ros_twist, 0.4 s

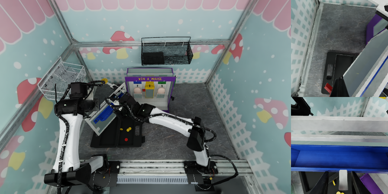R 274 219 255, 43 72 -54, 86 -51 0, 34. L 271 335 306, 58 8 -81, 12 -99 -1, 0. Camera -126 37 881, 62 1 -78, 0 -100 -1

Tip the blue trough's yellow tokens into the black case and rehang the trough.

right_twist: {linear: {x: -0.038, y: -0.067, z: 0.045}, angular: {x: -0.01, y: 0.01, z: -0.01}}
right_gripper: {position: 0.034}
left_twist: {linear: {x: -0.004, y: 0.000, z: -0.004}, angular: {x: 0.00, y: 0.03, z: 0.00}}
left_gripper: {position: 0.000}
